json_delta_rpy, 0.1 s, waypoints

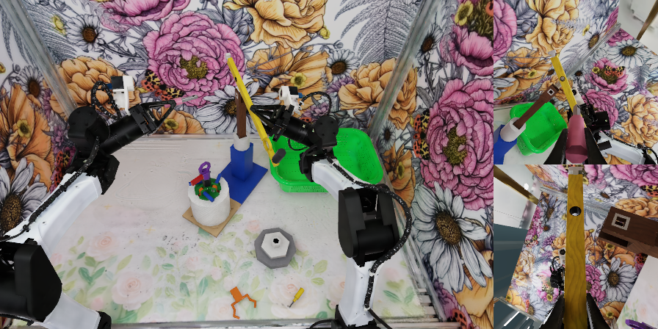R 465 -82 373, 30 91 28, 37 16 -92, 20. L 428 120 423, 55 -81 18, -64 -28 71, 15. Camera -145 -50 876, 65 -1 -76, -2 -100 0

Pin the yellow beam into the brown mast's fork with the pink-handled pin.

{"right": {"position": {"x": -1.5, "y": -4.2, "z": -1.4}, "rotation": {"roll": 0.0, "pitch": -1.6, "yaw": -0.1}, "grip": 0.00}, "left": {"position": {"x": -0.1, "y": -0.8, "z": -0.1}, "rotation": {"roll": 0.0, "pitch": -0.1, "yaw": 0.2}, "grip": 0.00}}
